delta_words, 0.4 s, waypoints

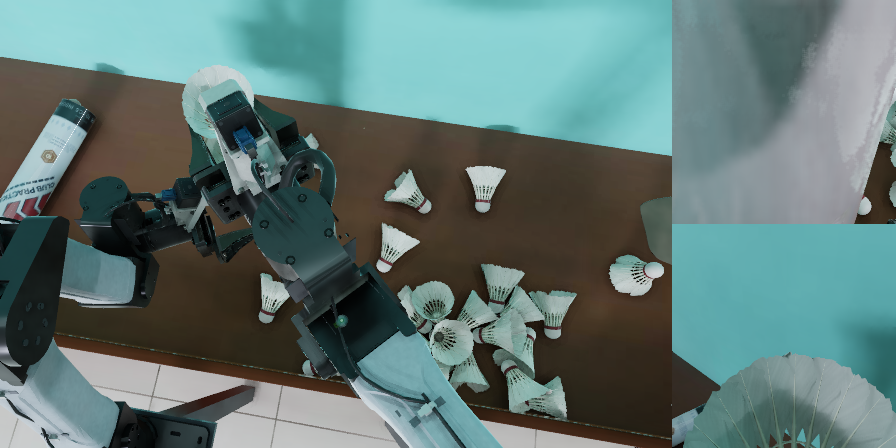R -110 431 225, -50 8 86, 86 0 50, 58. L -122 666 214, 94 10 33, 33 -1 -94, 88. Camera 887, 0 97 26, 100 0 0

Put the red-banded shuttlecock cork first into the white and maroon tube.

R down 52 near 4 tipnear 2 tipright 2 close 4 L right 1 up 1 away 9 ccw 1 close 17
